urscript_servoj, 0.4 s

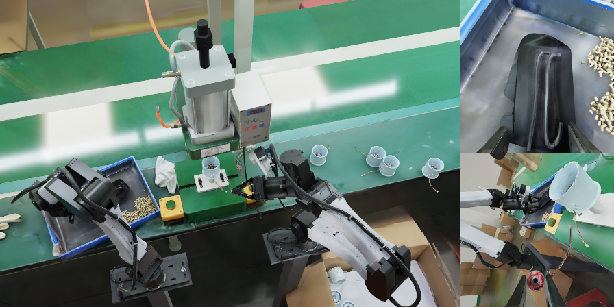R joints 27 16 20 -31 -40 44, 120 -49 195, 34 88 -34, 35 -45 -82, 18. L joints 44 108 57 -45 39 99, 278 351 27, 38 -50 -78, -80 -61 0, 54. Camera -453 118 1215, 56 -14 -82, -25 -97 0
servoj([0.4632, 0.2844, 0.3577, -0.5337, -0.6895, 0.7629]) # right
rq_move(205) # right
servoj([0.7668, 1.8876, 1.0002, -0.7901, 0.6852, 1.7251]) # left
rq_move(105) # left

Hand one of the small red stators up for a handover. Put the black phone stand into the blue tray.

servoj([0.8150, 0.1654, 0.2972, -0.4599, -0.2663, 1.2314]) # right
rq_move(255) # right
servoj([0.7510, 1.9010, 0.9970, -0.7844, 0.6918, 1.7282]) # left
rq_move(219) # left
